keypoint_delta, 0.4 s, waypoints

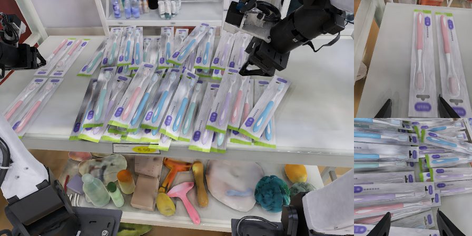R 141 300 459, -46 76 47, 38 -31 87, 59. L -463 382 626, 7 69 72, 100 -4 -5, 59. Camera 417, -4 72 69, 100 5 0

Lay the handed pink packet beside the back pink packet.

R500500500498502496501499503 L502473497504494506495489511
